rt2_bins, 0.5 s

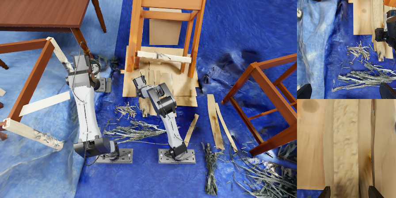R 460 23 51, 54 1 -84, 6 -100 2, 53. L 276 228 398, 47 1 -88, 1 -100 0, 92. Camera -180 -21 1079, 49 1 -87, 1 -100 0

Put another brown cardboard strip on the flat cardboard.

0 128 129 127 128 128 127 108 128 128 128 128 128 128 0
